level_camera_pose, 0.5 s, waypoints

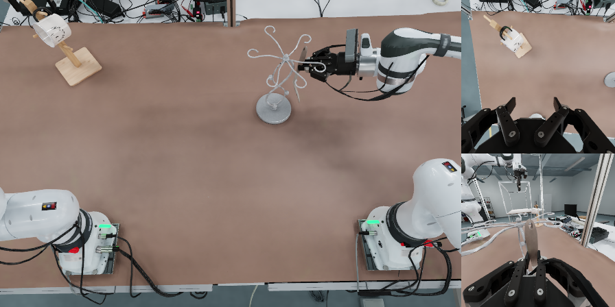R 233 774 632, -94 27 20, 21 3 98, 22. L -522 524 621, -3 100 -6, 100 4 9, 89. Camera 1031, -2 93 37, 100 2 0
R558694408406527520521503598022 L369631405497600494600504509089

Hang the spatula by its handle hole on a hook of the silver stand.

R556694412406528522524503597000
